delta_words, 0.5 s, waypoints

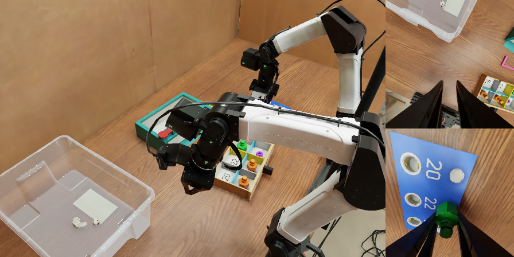R 269 732 969, 2 100 1, -91 1 41, 32. L -5 586 458, -28 96 6, 17 -1 98, 25. Camera 779, 0 66 75, 100 0 0

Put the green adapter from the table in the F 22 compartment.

R left 1 up 4 tipnear 1 ccw 1 tipleft 1 close 32 L right 0 close 1
